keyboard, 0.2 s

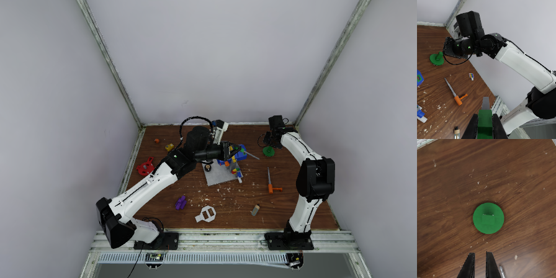R 354 768 604, 21 86 46, 87 4 -48, 14. L 102 527 390, 90 28 33, 43 -68 -60, 16. Camera 910, -1 77 64, 100 2 0

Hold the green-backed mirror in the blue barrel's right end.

R> d2 f9 w1 x1 L> x16
